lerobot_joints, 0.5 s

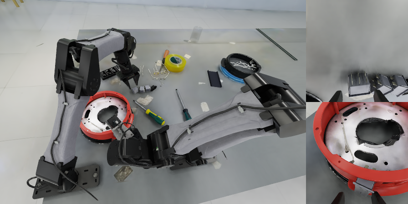R joints 88 73 27 -4 37 38, 106 53 66, 61 48 -64, 60 -80 -3, 36. L joints -28 140 126 -78 17 -51, 390 -28 41, -18 -23 -96, 42 -90 14, 40. Camera -80 1 555, 55 -18 -81, -19 -98 9
{"right_j1.pos": 87.8, "right_j2.pos": 73.4, "right_j3.pos": 26.8, "right_j4.pos": -4.0, "right_j5.pos": 36.6, "right_j6.pos": 38.0, "right_grip.pos": 39, "left_j1.pos": -27.6, "left_j2.pos": 140.3, "left_j3.pos": 126.0, "left_j4.pos": -77.9, "left_j5.pos": 17.4, "left_j6.pos": -51.3, "left_grip.pos": 44}

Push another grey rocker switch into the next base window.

{"right_j1.pos": 88.4, "right_j2.pos": 72.8, "right_j3.pos": 25.3, "right_j4.pos": -5.1, "right_j5.pos": 37.1, "right_j6.pos": 38.3, "right_grip.pos": 38, "left_j1.pos": -27.6, "left_j2.pos": 140.3, "left_j3.pos": 125.9, "left_j4.pos": -77.6, "left_j5.pos": 17.4, "left_j6.pos": -51.7, "left_grip.pos": 42}
